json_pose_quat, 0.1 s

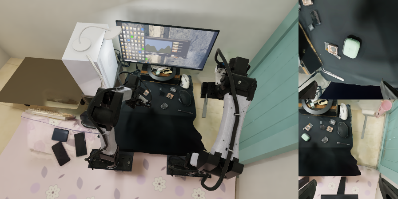R 274 -249 425, 45 0 -89, -1 -100 0, 92. L 391 108 120, 38 -17 -91, -79 45 -41, 91. Camera -131 8 1062, 48 3 -88, 7 -100 1
{"right": {"position": [0.274, -0.249, 0.425], "rotation": [0.001, 0.973, -0.003, 0.230], "gripper": 0.092}, "left": {"position": [0.391, 0.108, 0.120], "rotation": [0.122, -0.495, 0.842, -0.174], "gripper": 0.091}}

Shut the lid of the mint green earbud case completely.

{"right": {"rotation": [0.001, 0.973, -0.003, 0.231]}, "left": {"position": [0.394, 0.106, 0.123], "rotation": [0.126, -0.493, 0.842, -0.176]}}
